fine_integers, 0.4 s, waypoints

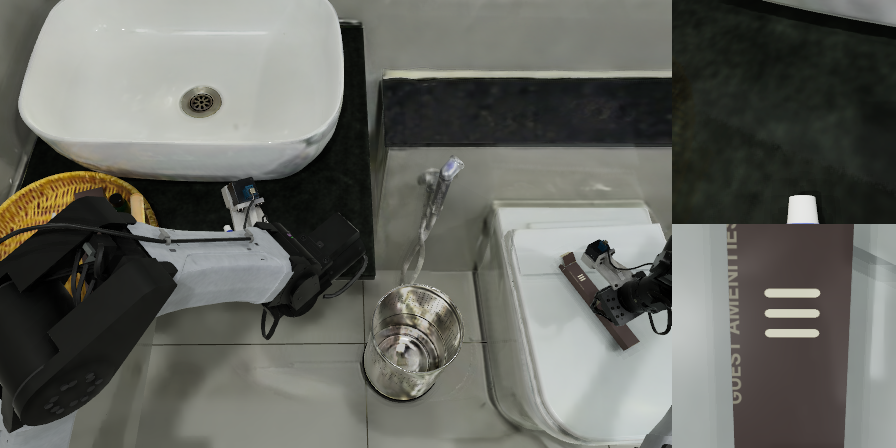R 368 -530 -277, 21 13 -97, 46 -89 -2, 28. L 347 137 17, 62 53 -57, 47 -84 -26, 31. Camera 0 -2 701, 49 -1 -87, 0 -100 1
36750,-53042,-27678,-29577,-7213,-3553,2757,34730,13650,1706,-24017,-4571,-11065,3073

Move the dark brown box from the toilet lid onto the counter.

36740,-51855,-21831,-29487,-7582,-3544,2524,35079,13714,3896,-23937,-4665,-11358,3168
